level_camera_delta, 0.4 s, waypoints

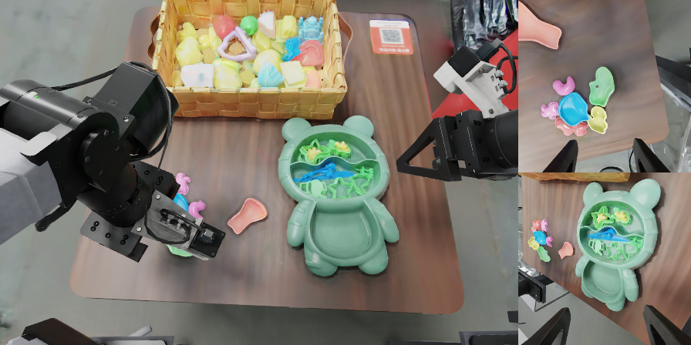R 207 412 197, -52 84 14, 85 49 21, 71. L -146 473 134, 2 100 0, -40 0 -92, 54. Camera 573, 0 91 41, 100 0 0

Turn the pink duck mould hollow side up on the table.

R498490501504495509499 L520544499500527503501
